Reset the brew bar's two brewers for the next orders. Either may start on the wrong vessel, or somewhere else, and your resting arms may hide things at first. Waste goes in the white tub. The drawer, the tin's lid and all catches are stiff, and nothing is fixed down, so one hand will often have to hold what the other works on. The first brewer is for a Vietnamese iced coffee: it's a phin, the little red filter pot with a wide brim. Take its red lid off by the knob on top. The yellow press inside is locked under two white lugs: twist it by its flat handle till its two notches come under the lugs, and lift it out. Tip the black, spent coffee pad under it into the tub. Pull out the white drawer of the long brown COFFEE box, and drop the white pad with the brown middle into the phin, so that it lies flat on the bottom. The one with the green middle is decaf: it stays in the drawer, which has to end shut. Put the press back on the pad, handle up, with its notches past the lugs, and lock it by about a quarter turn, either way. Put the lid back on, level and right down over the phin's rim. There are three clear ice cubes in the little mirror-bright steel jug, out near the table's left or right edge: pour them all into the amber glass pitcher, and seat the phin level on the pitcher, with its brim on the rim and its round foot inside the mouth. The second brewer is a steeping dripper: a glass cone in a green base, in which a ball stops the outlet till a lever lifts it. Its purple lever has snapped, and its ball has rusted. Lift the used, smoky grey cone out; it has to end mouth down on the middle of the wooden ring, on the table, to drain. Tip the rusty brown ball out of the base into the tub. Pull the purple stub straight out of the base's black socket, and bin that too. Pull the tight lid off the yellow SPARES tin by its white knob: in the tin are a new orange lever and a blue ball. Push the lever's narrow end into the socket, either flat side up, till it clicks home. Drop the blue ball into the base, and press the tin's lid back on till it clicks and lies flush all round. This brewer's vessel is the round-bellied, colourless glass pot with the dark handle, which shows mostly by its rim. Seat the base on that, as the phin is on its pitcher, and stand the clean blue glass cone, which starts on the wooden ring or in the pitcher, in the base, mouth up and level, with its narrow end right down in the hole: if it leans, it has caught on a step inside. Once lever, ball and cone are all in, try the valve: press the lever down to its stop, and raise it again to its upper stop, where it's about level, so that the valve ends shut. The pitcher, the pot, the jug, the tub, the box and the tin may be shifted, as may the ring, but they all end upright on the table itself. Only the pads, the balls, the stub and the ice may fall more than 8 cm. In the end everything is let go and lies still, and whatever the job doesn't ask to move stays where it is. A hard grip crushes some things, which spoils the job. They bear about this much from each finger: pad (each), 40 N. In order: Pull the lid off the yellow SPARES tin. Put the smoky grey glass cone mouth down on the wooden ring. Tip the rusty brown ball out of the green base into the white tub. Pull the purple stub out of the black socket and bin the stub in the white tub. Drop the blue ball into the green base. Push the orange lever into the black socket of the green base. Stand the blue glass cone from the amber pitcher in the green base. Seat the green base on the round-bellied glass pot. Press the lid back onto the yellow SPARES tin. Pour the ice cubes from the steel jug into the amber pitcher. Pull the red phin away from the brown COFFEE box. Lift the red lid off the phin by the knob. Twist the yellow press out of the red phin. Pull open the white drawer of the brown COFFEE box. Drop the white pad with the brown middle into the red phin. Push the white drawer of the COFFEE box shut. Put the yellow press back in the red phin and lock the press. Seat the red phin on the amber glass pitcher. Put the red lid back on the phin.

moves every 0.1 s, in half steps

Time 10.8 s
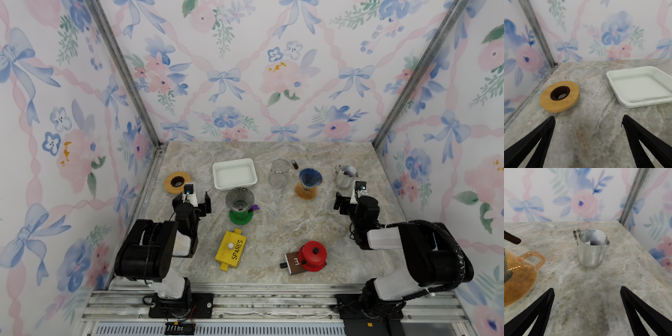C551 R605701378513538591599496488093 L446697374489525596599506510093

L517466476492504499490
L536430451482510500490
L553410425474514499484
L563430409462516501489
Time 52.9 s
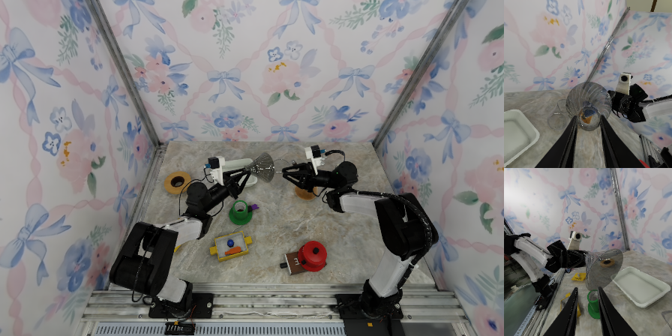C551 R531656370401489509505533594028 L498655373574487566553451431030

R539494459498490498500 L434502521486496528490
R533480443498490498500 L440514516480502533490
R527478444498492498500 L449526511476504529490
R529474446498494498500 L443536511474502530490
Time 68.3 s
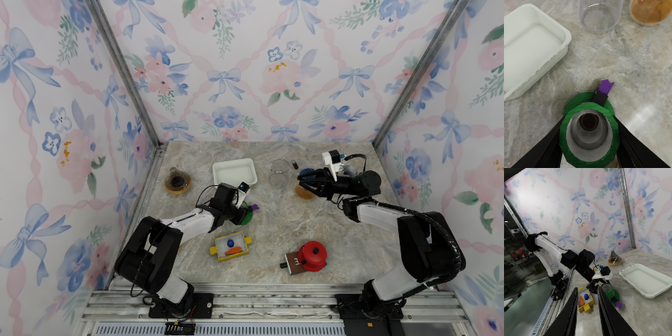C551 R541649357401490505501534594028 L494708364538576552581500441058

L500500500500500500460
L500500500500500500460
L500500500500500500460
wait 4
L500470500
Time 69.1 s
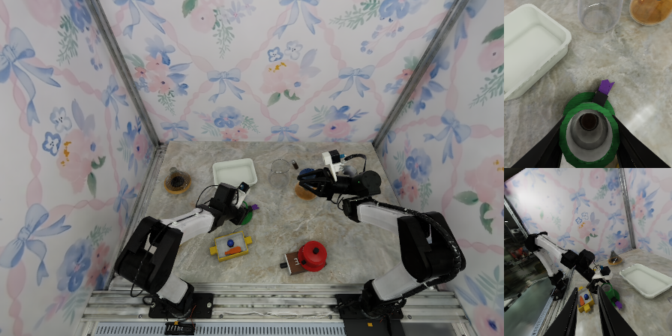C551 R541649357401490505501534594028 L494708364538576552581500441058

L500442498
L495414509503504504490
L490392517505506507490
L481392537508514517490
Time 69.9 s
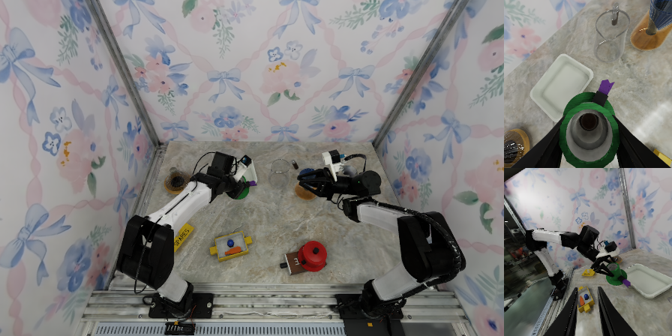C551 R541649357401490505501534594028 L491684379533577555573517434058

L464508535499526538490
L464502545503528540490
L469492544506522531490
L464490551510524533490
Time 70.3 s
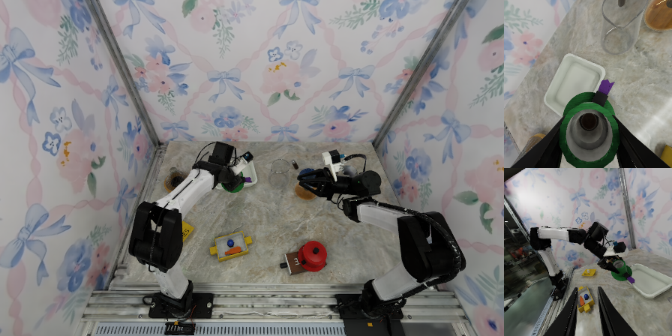C551 R541649357401490505501534594028 L487684387526581553562528427058

L463492553509526535490
L469494544506522529490
L465494553508522531490
L463496555507526537490
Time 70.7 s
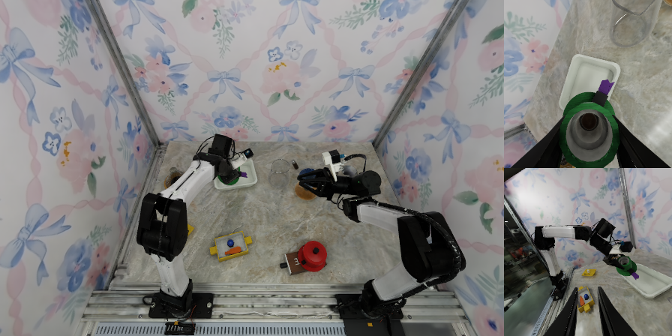C551 R541649357401490505501534594028 L484684396520582554549539422058

L469494544506522529490
L465496553508522533490
L461498554507524537490
L460498568509526539490
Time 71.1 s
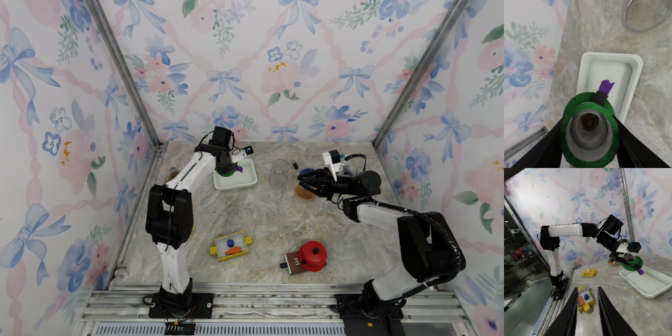C551 R541649357401490505501534594028 L481684406514582556534549420058

L460500566509526537490
L460502550506522533490
L471500526503516526490
L477498521503514522490
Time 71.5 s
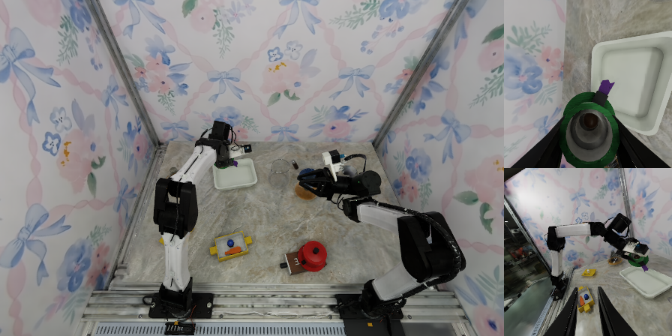C551 R541649357401490505501534594028 L477685415509581558519556419058

L479498521504512518490
L479498525504510516490
L477500523504508516490
L479496521504508514490
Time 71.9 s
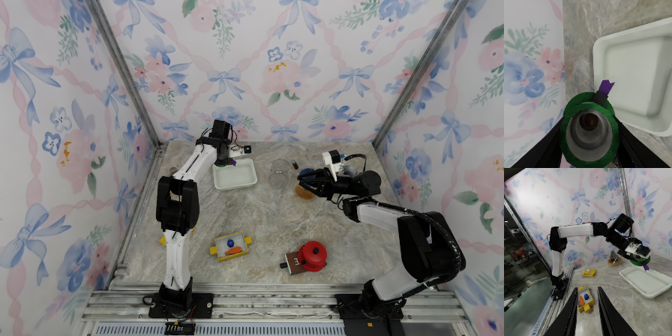C551 R541649357401490505501534594028 L475687418507581559511558419058

L481494521504508512490
L481492521504506512490
L480494519504506512490
L481496513501504510490
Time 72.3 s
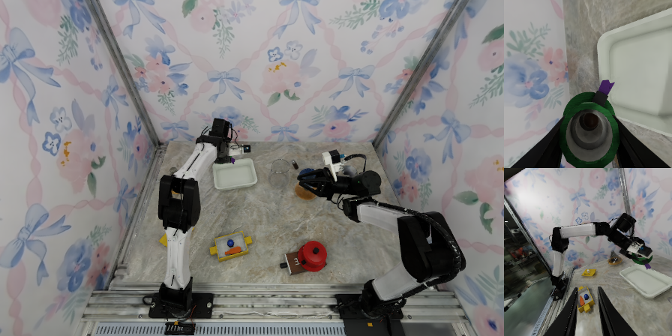C551 R541649357401490505501534594028 L475687421505580560506560420058

L485496506501504508490
L486494502
L486492500
L486492500
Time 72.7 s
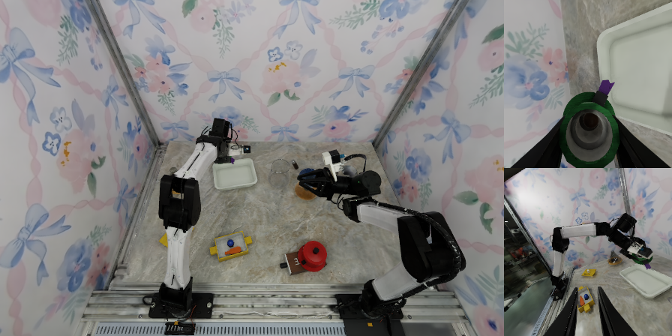C551 R541649357401490505501534594028 L474687422505580560503560420058

L486492500
L488492500
L492494499
L498492498
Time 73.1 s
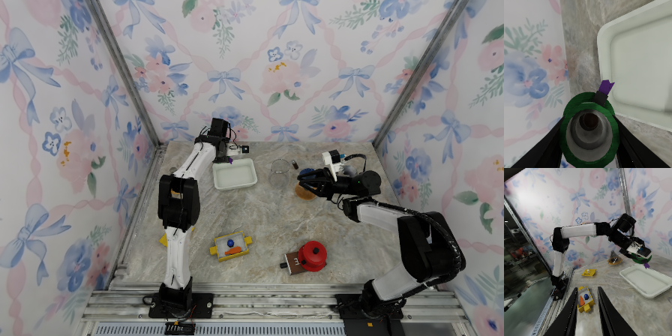C551 R541649357401490505501534594028 L472687422504580560503560420058

L502492500
L502492500
L502492500
L502494500
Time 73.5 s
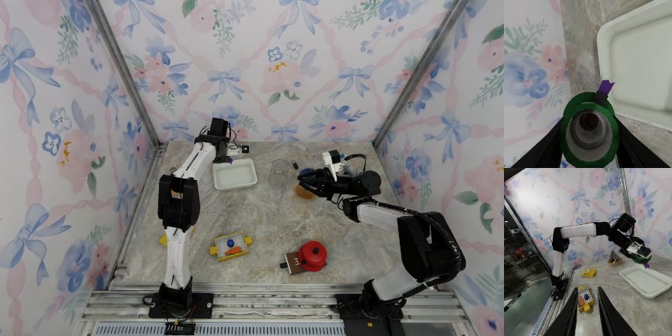C551 R541649357401490505501534594028 L472687422504580560503560420058

L502494500
L502494500
L502496500
L502496500
L502494500
L502496500
L502496500
L502496500
L502496500
L501492496506496513490
L503488494512494527490
L501484490515492540490
L508482487518492546490
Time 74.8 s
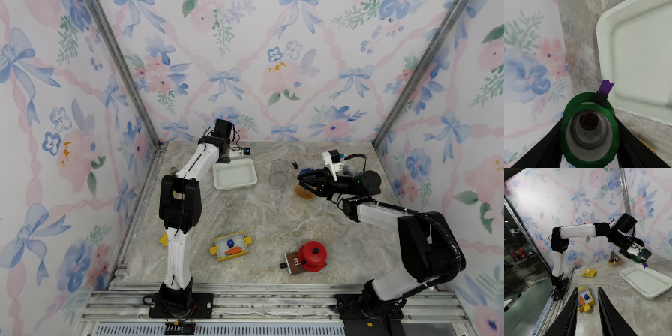C551 R541649357401490505501534594028 L473686421493578562497562422058

L504478487520492548490
L495478491521488550490
L487480492521486552490
L487480494521484554490
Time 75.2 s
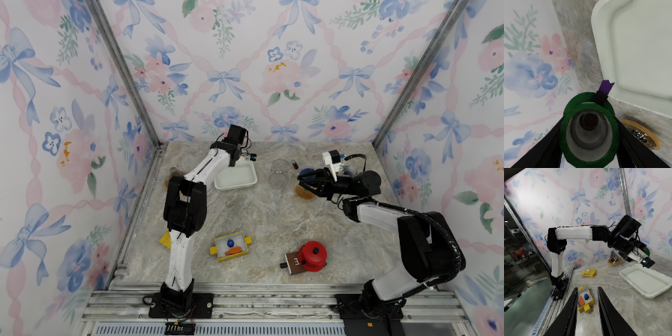C551 R541649357401490505501534594028 L475685419475570567484566426058

L489482491519482556490
L491482489517482556490
L491488489515480556490
L488502487511478557490
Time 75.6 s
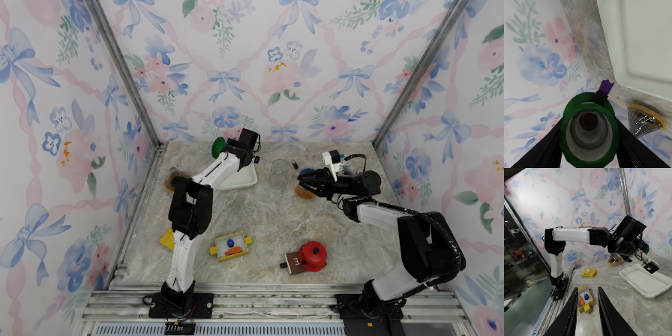C551 R541649357401490505501534594028 L477679418457555572472568432058

L486516486508476559490
L486528488504476560490
L488530487502474562490
L490520487502474562490
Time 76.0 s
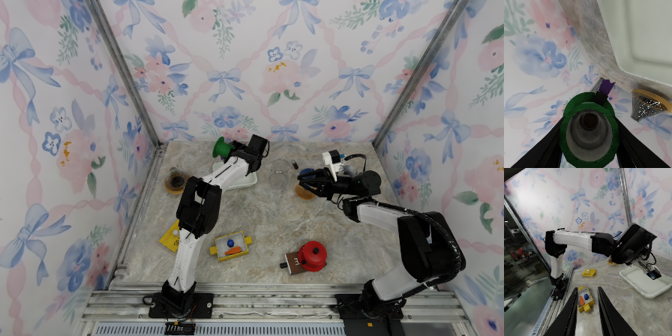C551 R541649357401490505501534594028 L477680416440539569461561431058

L492508487504472562490
L496496488506472560490
L496488486506472560490
L498490484504470560490
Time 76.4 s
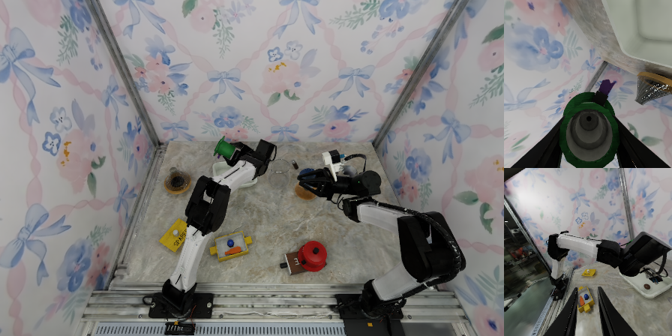C551 R541649357401490505501534594028 L478677416427521565453553430058

L496500484500476546490
L494516483498480533490
L494530483493486523490
L494538485492488517490
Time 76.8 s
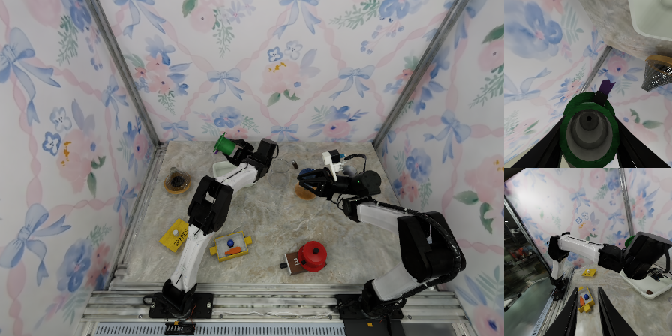C551 R541649357401490505501534594028 L477673416421509561452551429058

L496542486490492515490
L496546486490492513490
L499544490489494511490
L501532494493498507490
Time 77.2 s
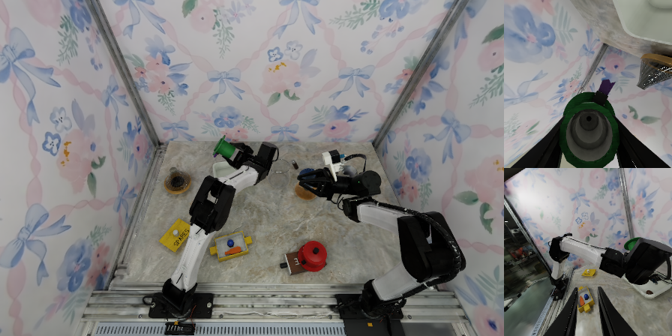C551 R541648357401490505501534594028 L477677415419507558451546426058

L501514496497500504490
L499498496
L500490500
L500488500
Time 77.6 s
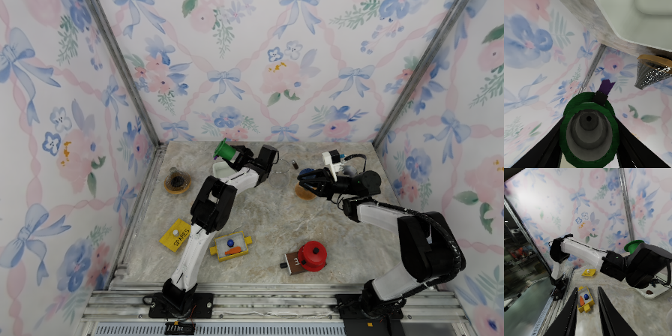C551 R541648357401490505501534594028 L477679414418507557451544425058

L500490500
L500490500
L500492500
L500492500
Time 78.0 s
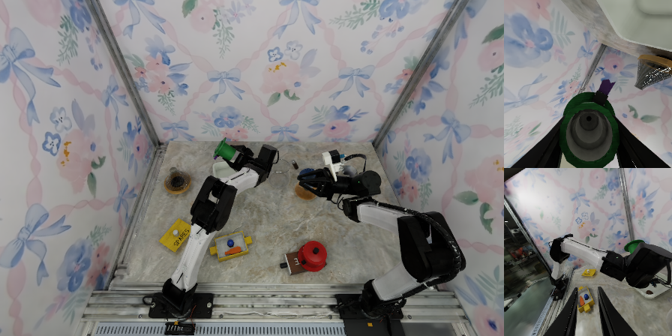C551 R541648357401490505501534594028 L477679414418507557451544425058

L498492500
L498494500
L500494500
L496490503500506484490
L493486505498512470490
L491486509498518456490
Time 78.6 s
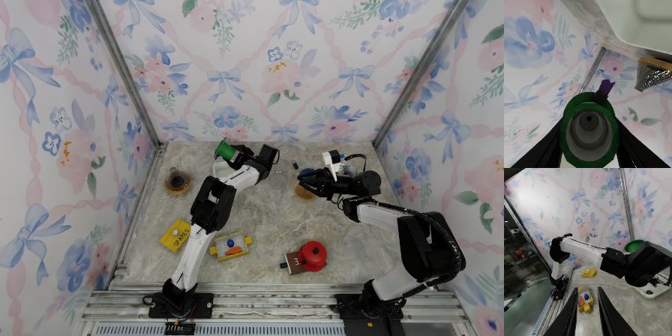C551 R541648357401490505501534594028 L478679415421511560451547426058

L489490508497522448490
L487498508497522444490
L483506510494520442490
L483518512492518442490
